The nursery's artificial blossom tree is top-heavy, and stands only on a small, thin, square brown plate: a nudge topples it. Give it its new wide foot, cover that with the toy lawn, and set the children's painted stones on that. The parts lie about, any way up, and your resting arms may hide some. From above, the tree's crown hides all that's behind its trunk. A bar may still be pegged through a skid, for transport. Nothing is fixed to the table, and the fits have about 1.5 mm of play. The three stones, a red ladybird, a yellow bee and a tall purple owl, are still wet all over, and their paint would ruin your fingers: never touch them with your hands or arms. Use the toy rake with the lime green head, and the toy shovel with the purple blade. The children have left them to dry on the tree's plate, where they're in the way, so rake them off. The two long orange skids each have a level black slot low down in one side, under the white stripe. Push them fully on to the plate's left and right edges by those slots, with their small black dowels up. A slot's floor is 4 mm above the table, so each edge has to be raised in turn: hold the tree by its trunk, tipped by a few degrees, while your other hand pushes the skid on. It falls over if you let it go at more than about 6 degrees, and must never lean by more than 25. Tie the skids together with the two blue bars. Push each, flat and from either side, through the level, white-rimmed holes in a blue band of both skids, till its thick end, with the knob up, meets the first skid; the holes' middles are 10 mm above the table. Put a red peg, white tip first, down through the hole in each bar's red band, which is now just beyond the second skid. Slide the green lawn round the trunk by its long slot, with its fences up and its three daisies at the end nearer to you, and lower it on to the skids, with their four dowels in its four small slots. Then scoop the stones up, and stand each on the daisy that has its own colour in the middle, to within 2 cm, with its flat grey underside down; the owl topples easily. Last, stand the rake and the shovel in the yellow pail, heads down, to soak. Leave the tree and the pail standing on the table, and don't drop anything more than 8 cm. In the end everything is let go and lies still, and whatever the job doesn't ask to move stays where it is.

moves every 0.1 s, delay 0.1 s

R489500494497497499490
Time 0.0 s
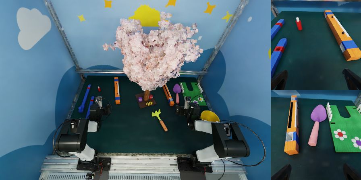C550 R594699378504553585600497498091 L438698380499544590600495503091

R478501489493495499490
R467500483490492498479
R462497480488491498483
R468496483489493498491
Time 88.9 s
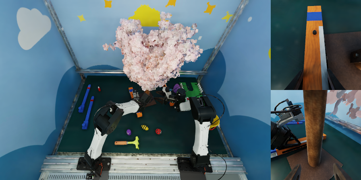C550 R541690398406508534534496594056 L501705393481567572596499526036

R496502499 L496505500504497502490
R496504499 L496506500504497502490
R496504499 L495507499504497503490
R496504499 L495506498503497503490
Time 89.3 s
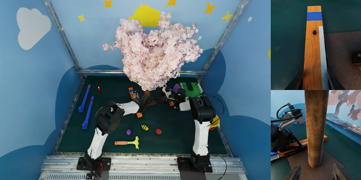C550 R541689398406507533533495594056 L501706394481566573596497527036

R497504499 L495505498502497503490
R499503500 L495504497501497503490
R500502500 L495504497501497503490
L495504497501498503490
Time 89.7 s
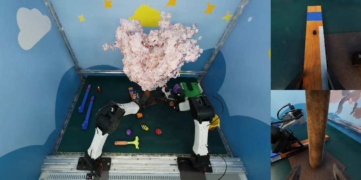C550 R540690398406507532532497595056 L501707394481565574596497527036

L495504497501498503490
L495503497501498503490
L495503497500498502490
L496502498
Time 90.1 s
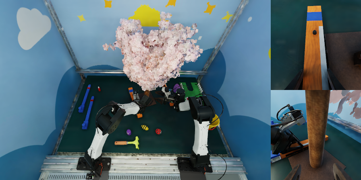C550 R540690398406507532532497595056 L501707394480564574596498528036

L497501498
L497501499
L498501499
hold
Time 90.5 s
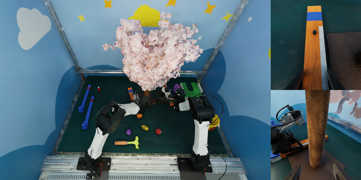C550 R540690398406507532532497595056 L500708393478564574596499529036

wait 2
R487501504 L500501500
R477502507 L502502500
R477502507 L502502500
R477503507 L502502500
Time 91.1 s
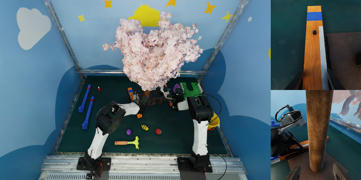C550 R536690399405507530530496595056 L500708393478564574596499529036

R483502509 L502501501
R484502511500503500500 L502502500
R486502510 L502501501
R487503508 L502501500
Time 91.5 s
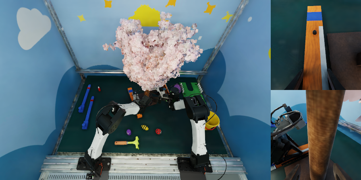C550 R529691400405507529529495596056 L500708393478564574596499529036

R490503507499503500500 L502501500
R491502506498503500500 L501501500
R492502506498503500500
R492502506
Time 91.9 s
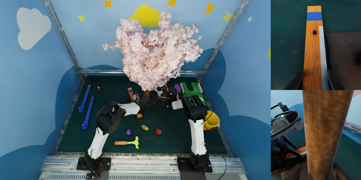C550 R526691401405506529529495596056 L500708393478564574596500530036

R492502507
R495503505
R497503504
R499503503498502499500
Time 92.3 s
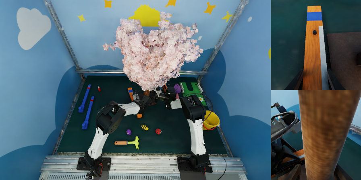C550 R523691402405506529529495596056 L500708393478564574596500530036

R500503503
R500503503499502499460
R500503503499502499460
R500503502499502500461
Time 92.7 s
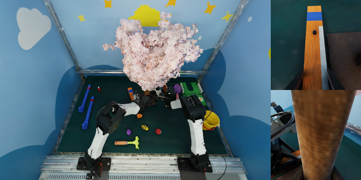C550 R523691403405507531531496595036 L500708393478564574596500530036

R499502500499501500467
R499502500499501500469
R499502500499500500469
R500502500499501500469
R499502500
R499502500
R500502500
R500502500
R500502500
R500502500
R500502500
R500502500
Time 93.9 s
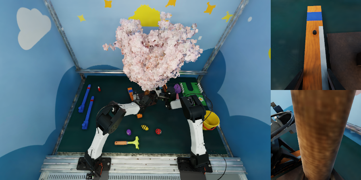C550 R523691403405507531531496595032 L500708393478564574596500530036

hold
hold
R500502500
R500502500
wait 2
R500499500
R500496500
R500495500
R500494500
R500494500
R500494500
R500494500
R501494500
R501494500500500501490
